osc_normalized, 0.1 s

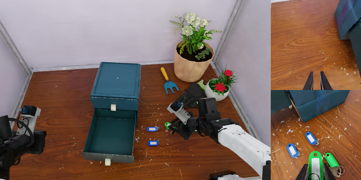R 262 -186 89, 44 61 -66, 76 -64 -8, 22. L 210 304 190, 70 -14 -70, -19 -98 0, 13. Camera -115 4 776, 65 -6 -76, -9 -100 0

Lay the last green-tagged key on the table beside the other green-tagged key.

[-0.026, -0.053, -0.068, -0.001, -0.012, 0.028, 1.00, 0.000, 0.000, 0.000, 0.000, 0.000, 0.000, 0.73]
